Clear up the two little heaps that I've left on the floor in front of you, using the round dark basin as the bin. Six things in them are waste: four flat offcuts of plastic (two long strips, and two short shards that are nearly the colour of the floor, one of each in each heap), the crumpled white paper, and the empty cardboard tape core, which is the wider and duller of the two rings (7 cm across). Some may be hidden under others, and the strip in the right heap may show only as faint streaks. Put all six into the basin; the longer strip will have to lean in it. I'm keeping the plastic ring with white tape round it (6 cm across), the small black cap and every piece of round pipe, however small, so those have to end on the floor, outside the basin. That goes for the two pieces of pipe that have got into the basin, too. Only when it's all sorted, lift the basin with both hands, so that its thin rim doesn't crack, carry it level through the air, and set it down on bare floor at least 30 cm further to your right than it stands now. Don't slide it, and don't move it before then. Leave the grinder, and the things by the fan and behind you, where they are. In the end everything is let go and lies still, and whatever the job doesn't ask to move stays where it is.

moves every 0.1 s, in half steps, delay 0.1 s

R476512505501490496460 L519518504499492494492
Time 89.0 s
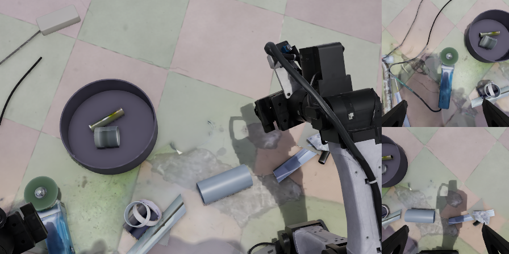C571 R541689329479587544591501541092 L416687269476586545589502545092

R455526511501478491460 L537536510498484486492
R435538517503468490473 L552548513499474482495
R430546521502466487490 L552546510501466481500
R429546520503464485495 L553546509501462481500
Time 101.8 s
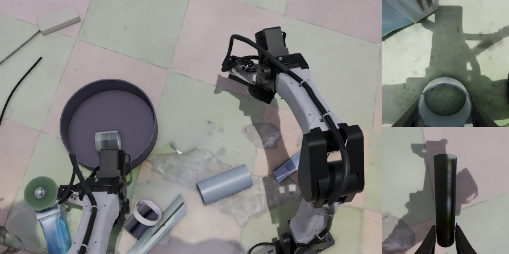C571 R545747365497595531545474585023 L444763287473596504516500599059

R596488503512530501490
R596488503512530501490
R596490503512532501490
R596490503512532501490
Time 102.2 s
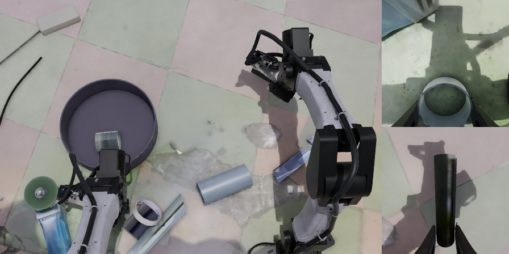C571 R560749367501594534557471577023 L444763287473596504516500599059

R596496501510532503490
R596502501509530501490
R593510498508530503490
R586526498506530505490
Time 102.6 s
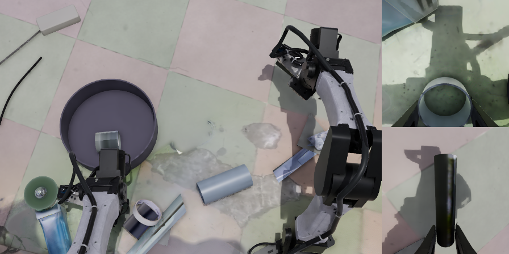C571 R575748370507592539567467566023 L444763287473596504516500599059

R575540495504528505490
R553542489501522506490
R535544486496514505490
R524542488494510505490
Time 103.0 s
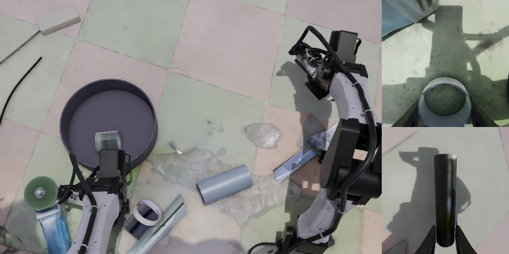C571 R585752372511591541574465557023 L444763287473596504516500599059

R521544488494508505490
R521538491494506505490
R519526494498506503490
R515516496500504503490
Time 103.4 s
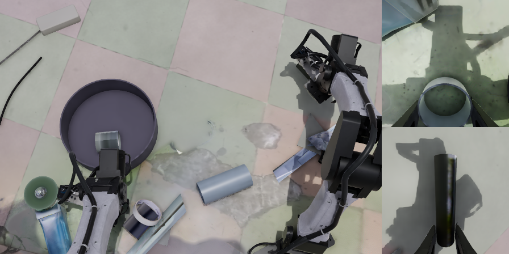C571 R587758370511593536576469557023 L444763287473596504516500599059

R511510498502504504490
R511512498
R510516497499504504490
R508520496
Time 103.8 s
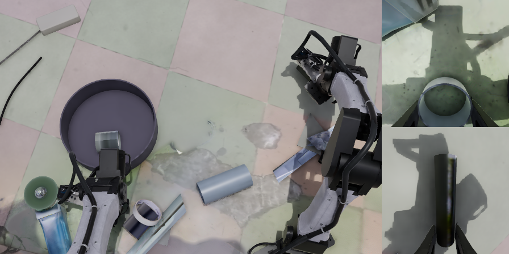C571 R588761371510593535576470557023 L444763287473596504516500599059

R510514497
R510504497
R508500499
R508500499
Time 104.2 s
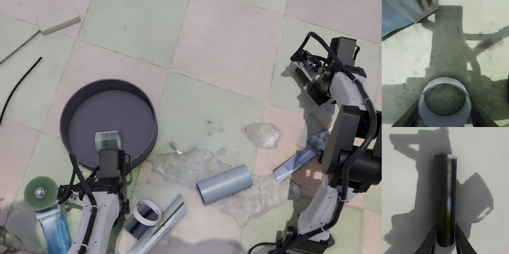C571 R588763370510594533577471557023 L444763287473596504516500599059

R508500499
R510500497
R508502496
R502502494
R499504494
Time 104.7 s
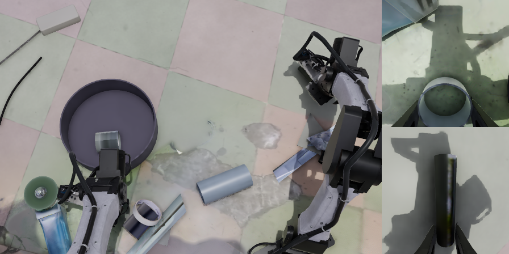C571 R589763371510593535577471556023 L444763287473596504516500599059

R496502495
hold
hold
hold
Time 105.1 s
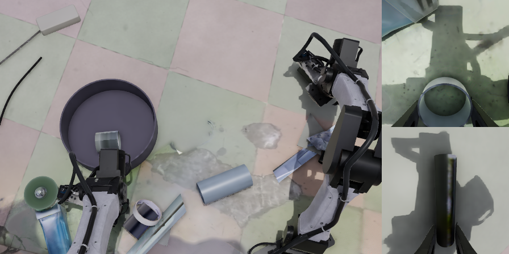C571 R589763370509593535578472556023 L444763287473596504516500599059

hold
R501498498500500500514 L500500500500500500514
R501498498500500500514 L500500500500500500514
R501498498500500500511 L500500500500500500511
R502496501
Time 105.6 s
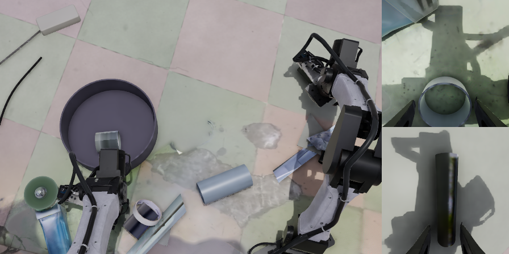C571 R589763370509594534578472556035 L444763287473596504516500599071

R502496501
R502496501
R502496501
R502496501
R501470496507500498500 L502472501509500501500
R503446490511500495500 L500446503515500503500
R502438477513508499540 L500420507520498503500
R505444469512516504540 L501402513522498501500
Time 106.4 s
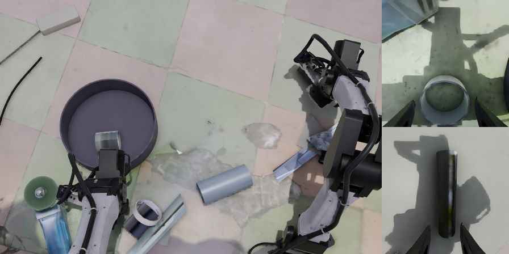C571 R589760368510593536578470555046 L444760287473596506516498599072

R506468465505528514522 L499402532520494500500
R502486467499538522500 L499402556520492497500
R500494470498544526500 L499414573519488494500
R497494473500548527500 L500428582515488493500
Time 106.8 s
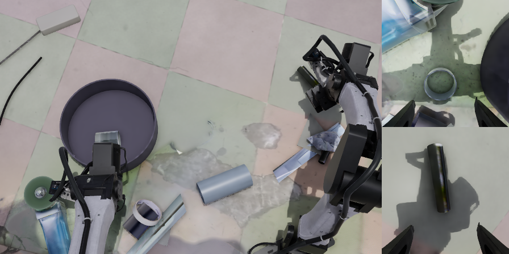C571 R591754364510592538586473543079 L444747291473596510514493599072

R497490473500550527500 L501458587510488493500
R498490472498552526500 L502474588509488491500
R498490472498552526500 L500482589509488491500
R500492473498554526500 L501484590510486490500
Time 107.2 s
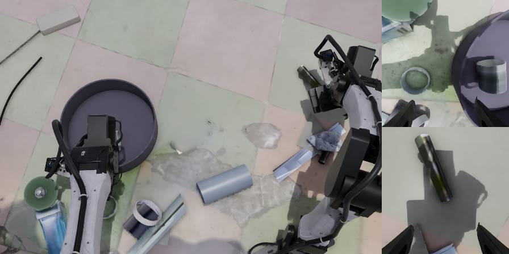C571 R591754359507594534597485521079 L443741304476596512509490599072

R500492473498554526500 L500488592510486490500
R498494472497554525500 L501490590507488490500
R498494472497554525500 L501494590507488490500
R498494472495554524500 L503496591509488491500
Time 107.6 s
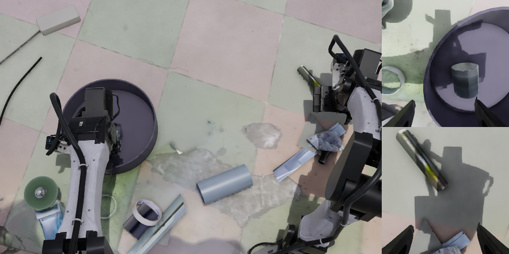C571 R591753355505595530600497494079 L443741318479597512503488599072

R498494472496554522500 L502506588510486490500
R500494473496554522500 L503514584509486491500
R498494472495554521500 L502522556506488492500
R498496472495554521500 L502526531506490492500
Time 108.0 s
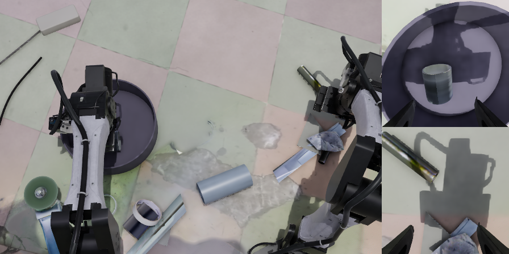C571 R592753350502596526594507468079 L443744331482598513497486599072

R498496472493554520500 L504512515506494495500
R498496472493554520500 L502500511505496496500
R500496473494554518500 L503500502
R500496473494554518500
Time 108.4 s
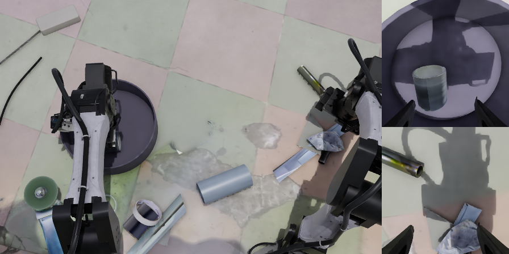C571 R592753346499598522582514444079 L443747334484598514494485599072

R500496470493554517500
R500498470493556517500
R501498471491556516500
R501498471491556516500
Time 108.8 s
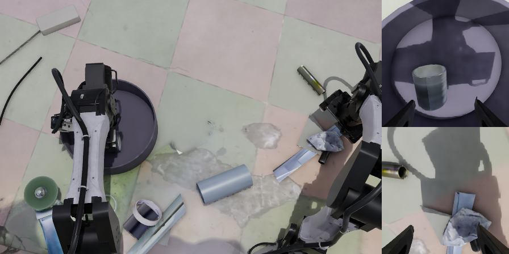C571 R592753342496598519562517423079 L443747334484598514494485599072

R501498471489554515500
R500498470489554515500
R501500471491554513500
R500500473490552510500
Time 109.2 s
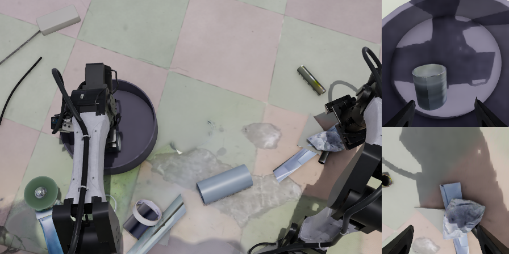C571 R593753337493599515538516409079 L443747334485598514493485599072

R501500478491540509500
R500502480492536507500
R501504481492536507500
R498504479491536509500
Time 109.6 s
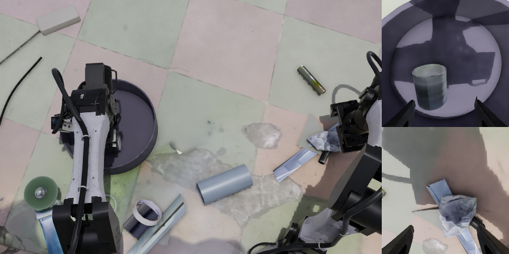C571 R593753334492599512517514402079 L443747334485598514493485599072

R499506484491534506500
R498510489491532506500
R497508490492522504500
R497508490493514502500
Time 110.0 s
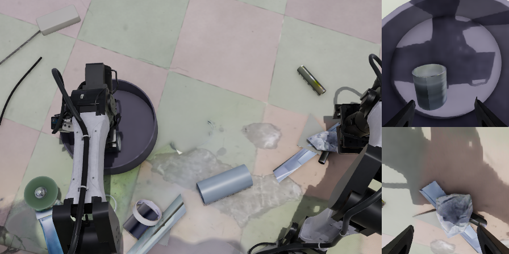C571 R594754333491599512501512401079 L443747334485598514493485599072

R497508490494506501500
R497508490494504501500
R497506490
R499506492
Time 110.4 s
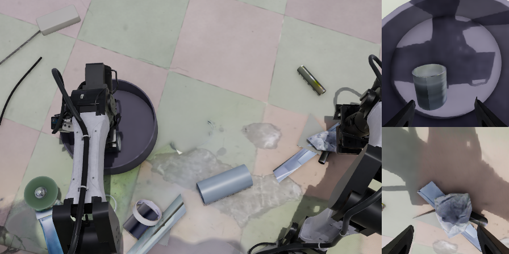C571 R593754333491599511497511401079 L443747334485598514493485599072

R500506493
R499504494
R501504496
hold
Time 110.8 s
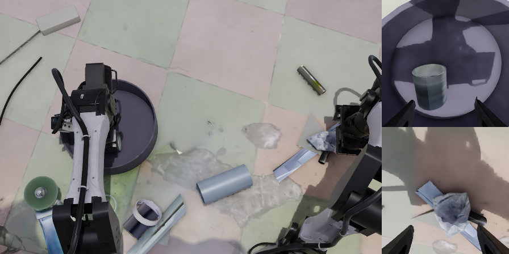C571 R593754333490599511496510401079 L443747334485598514493485599072

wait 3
R502524497493500502500 L499518484490494500500
R504542495489500505500 L500532470481490499500
R504540495489500505500 L498532472483488500500
R505534496492500504500 L497536483487492501500
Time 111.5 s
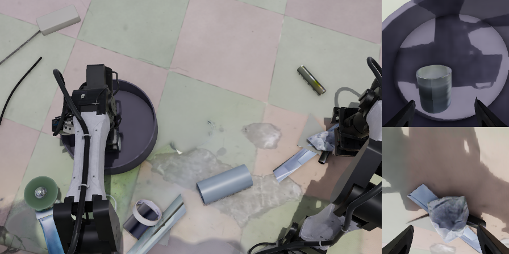C571 R593758331488599506495505400079 L443749332485598509491490599072

R509528501494500501500 L497532490492494501500
R508528503 L497534490490496500500
R508524506498498499500 L498536489490498500500
R509520504498498499500 L497532490492498501500
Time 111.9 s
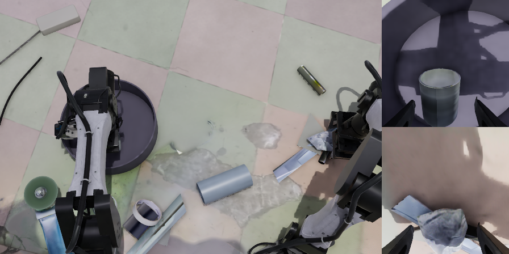C571 R593763330485599501495501400079 L443754331485599504489494599072

R508516503 L497522490493498500500
R508510506 L496522492493498500500
R508506506 L496524492493498500500
R508506506 L498526493494498501500
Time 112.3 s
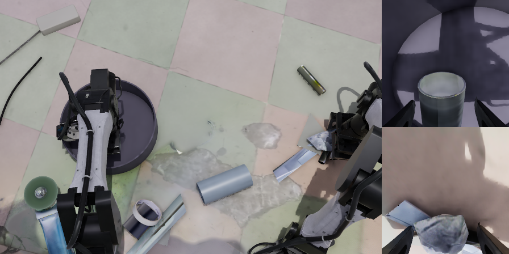C571 R593764330484599500495499400079 L443757330486599501489497599072

R508506506 L496520495494498501500
R508506506 L498514493
R508506503 L498514493
R506504502 L498506496
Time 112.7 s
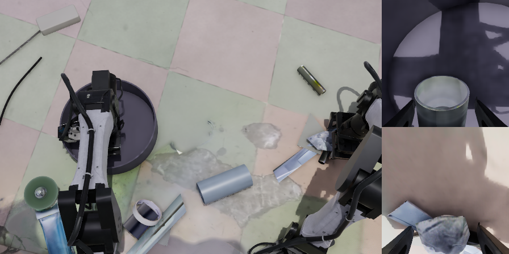C571 R593765331485599501495500400079 L443760330486599500488498599072

R504504501 L498504496
R504504501 L497502498
R504504501 L497502498
R504504501
R504504501
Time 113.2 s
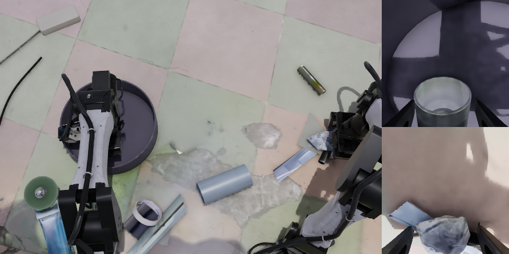C571 R593765331485599501496500400079 L443761330486599499488499599072

R504504501
R504504501 L497496500
R504504501 L497496500
R504504501 L497496500
R504504501
R504504501
R504504501
R504504501
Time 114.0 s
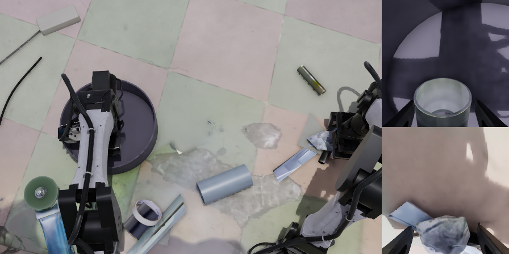C571 R593765331485599501496500400079 L443761330485599499488499599072

R504504501498502499460 L500500500500500500461
R504504501498502499460 L500500500500500500461
R502504494496502499473 L500500500500500500480
R500504493496502499479 L500500500500500500480
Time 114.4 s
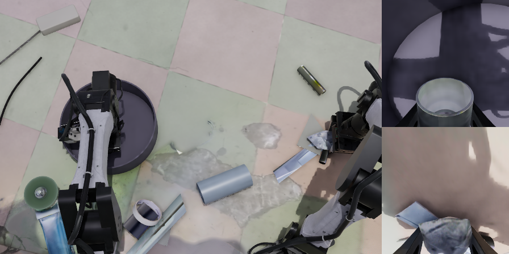C571 R594765332485599503496502400053 L443761330485599499488499599053

R502504494496500499479 L500500500500500500480
R502504494496500499479
R502504494
R502502494
R502502494
R502504494
R504502495
R502502494
R502504494
R504504495
R500478500501502496490 L500472500504500501490
R498452503508502493490 L500446500510500500490
R472440507510494493490 L493418502513500502490
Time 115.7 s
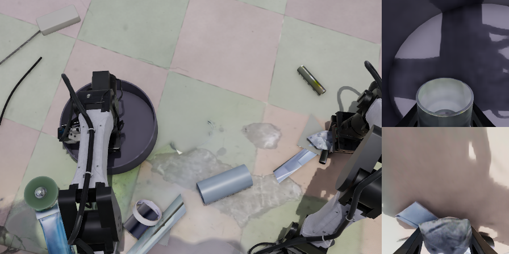C571 R594765332486599502496502400053 L443761329485599498488500599053

R448428514516486492490 L485390504516502502490
R427428519519482494490 L479368512522502504490
R412442512517478500490 L461370513524502505490
R406454506512476504490 L446384510519504504490
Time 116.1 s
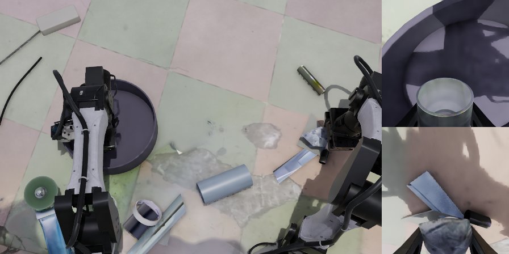C571 R587758333490599505504506400053 L441751329485599499486499599053

R403462504511474505490 L436400503514506505490
R400462504512472507490 L424426502514506505490
R397462502514472508490 L421458499511508505490
R398462500514472508490 L420478494506510505490
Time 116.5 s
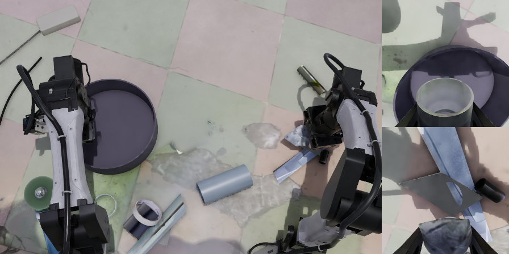C571 R574755333489599505519507402053 L429738329483598506484491598053

R397464499513474509490 L420478494508510506490
R396464501513474509490 L418478500511510508490
R397464499512474511490 L421478499510512507490
R398464497512474511490 L423490493508512506490
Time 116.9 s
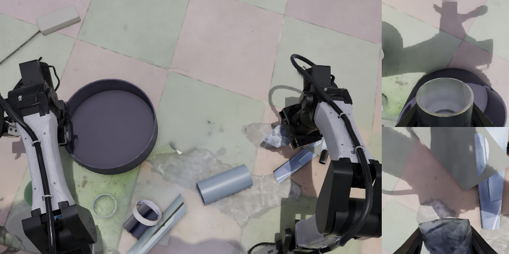C571 R559753333488599506536510407053 L414737328481598508485489598053

R398462497512474511490 L424502499508510506490
R397460499513472512490 L438528497500510503490
R397458502515472511490 L451552492491510499490
R396454506516474512490 L474582496489512495490
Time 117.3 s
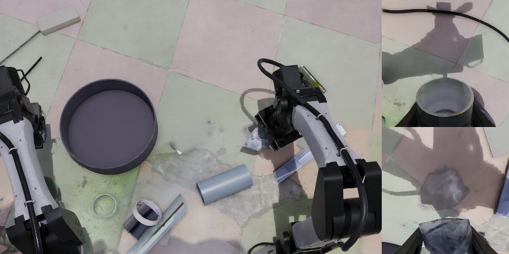C571 R545752332486599504550511414053 L400737327478597513485484598053

R395448512519474514490 L486598502491510496490
R394446517519474514490 L498596496492510494490
R394448517519474514490 L506594492489508492490
R392452515518472513490 L510594490485508489490
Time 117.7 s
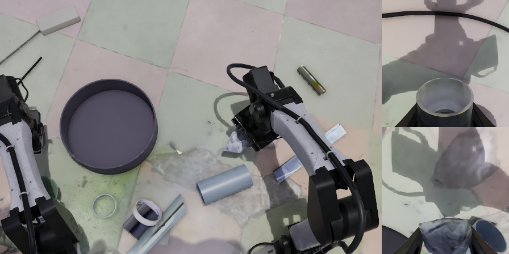C571 R531749331483598506563516424053 L396751327478597510487487598053

R393460511515472513490 L510568493489506492490
R391460510513472512490 L511544495493506492490
R393458508515472513490 L510520497498506496490
R393456508515472513490 L508510499500506497490
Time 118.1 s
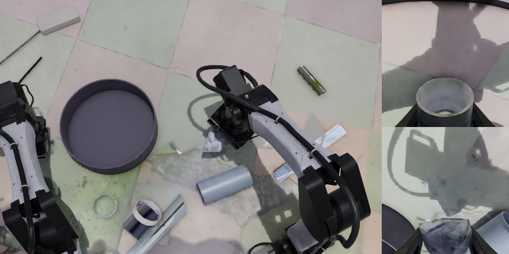C571 R516747332480598508574520436053 L396760326481598505488492599053

R394458507515472513490 L510510497498504496490
R393458508515470511490 L510508497498504496490
R394458507515470511490 L508506499
R395456505517468510490 L508506499
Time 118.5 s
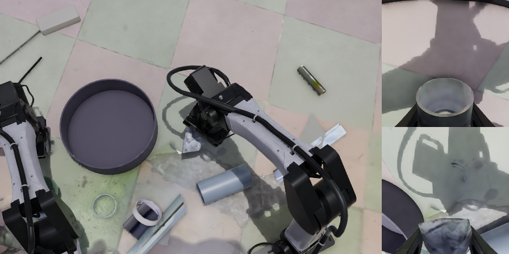C571 R501745333477597509582525448053 L396760326481598505489492599053

R397456502517468510490 L506504499
R394456502517466510490 L504502501
R394456502516466509490
R397458499516466509490
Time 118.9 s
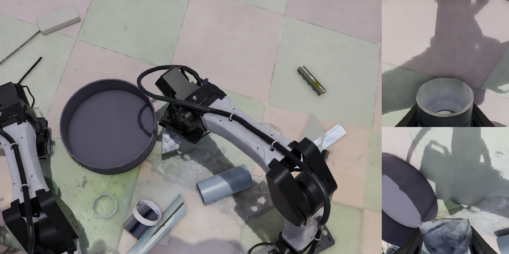C571 R486743333474596511589529463053 L397761326482598505489493599053

R399458496516466509490
R399458493514466508490
R400456494514466508490
R399456493516466509490
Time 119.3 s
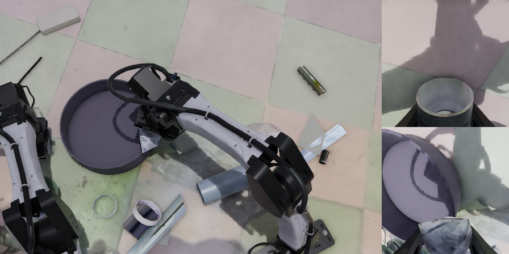C571 R472741334471595512593531479053 L397761326482598505489493599053

R400458491516466509490
R399458489514466508490
R399466489515464506490
R398476490517464507490
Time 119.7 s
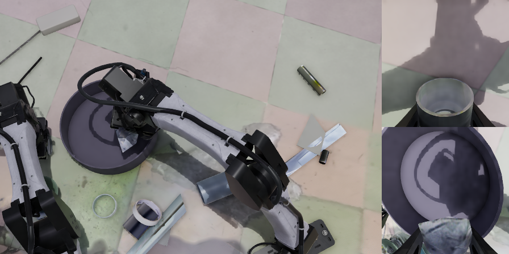C571 R457740335468594513594533496053 L397761326482598505489493599053

R402482488517464507490
R416502486515466506490
R426518486515466506490
R443534486514468508490
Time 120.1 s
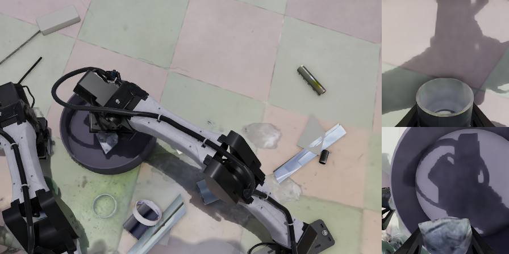C571 R444743335466593514594533513053 L397761326482598505489493599053

R457536488512470507490
R476536482508474503490
R483540480506478499490
R485530477503482500490
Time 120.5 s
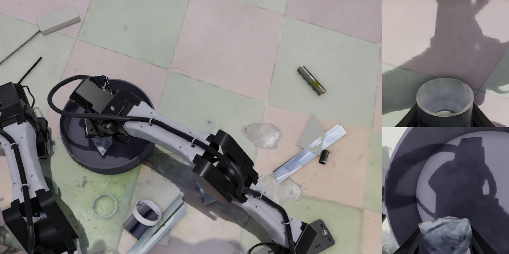C571 R439751336462591516591534525053 L397761326482598505489493599053

R485522477500486500490
R485514477497490500490
R485512479497490500490
R485512479497492500490
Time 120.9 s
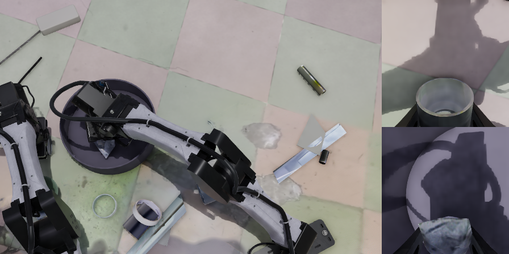C571 R439757336464592515591531528053 L397761326482598505489493599054

R483506480499492502490
R483502480498492503490
R481500481499492504490
R481498481499492504490
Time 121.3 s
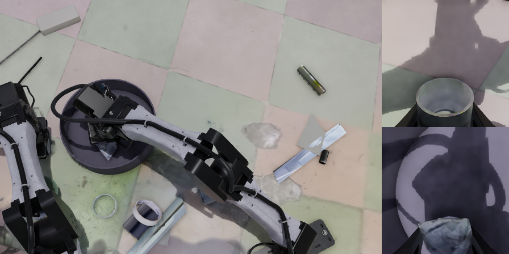C571 R439761335466593514591529528053 L397761326482598505489493599054

R483494480499494504490
R483492480498494503490
R483492480499494504490
R483490480499494504490
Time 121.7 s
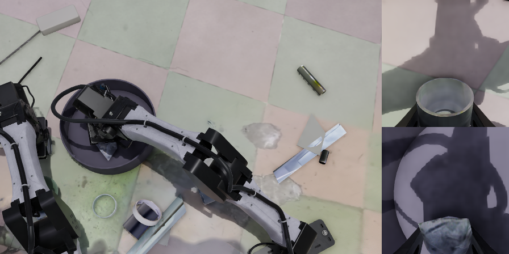C571 R439762336466593514591529529053 L397761326482598505489493599054

R483488480499494504490
R486488482499494504490
R488488489499496504490
R494490495
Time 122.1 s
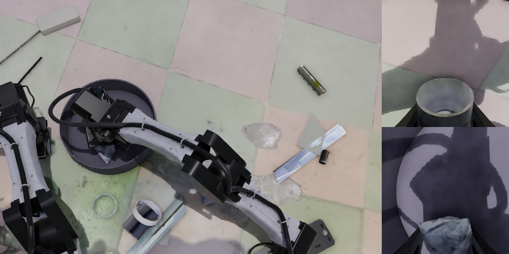C571 R438762333466593513591529530053 L397761326482598505489493599054

R497490500
R497490500
R498492499
R499492502
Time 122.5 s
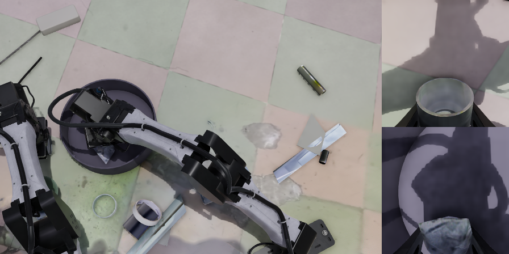C571 R437762333465593513590530531053 L397761326482598505489493599054

R499492502
R499492502
R499492502
R499492502
R499492502
R500492503
R500492503
R499492502
R499494502
R499494502
R499494502
R499494502
R499494502
R499494502500500500514 L498500499500500500514
R499494502500500500513 L500500500500500500514
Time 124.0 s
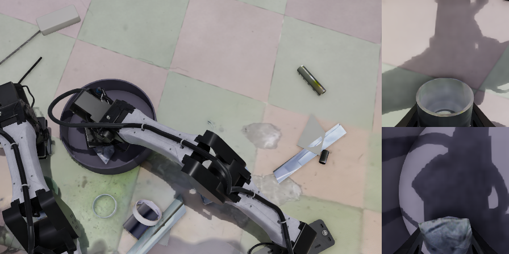C571 R437762333465593513590530531054 L397761326482598505489493599055

R499494502500500503510 L501500498500500500511
R502496501
hold
hold
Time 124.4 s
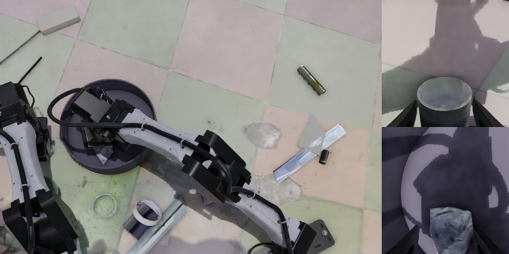C571 R437761333464592512590531531065 L397761326482598505489493599066

hold
R503504500
R503464500502500504500 L502458497505502504500
R503422500504500508500 L502416497511504505500
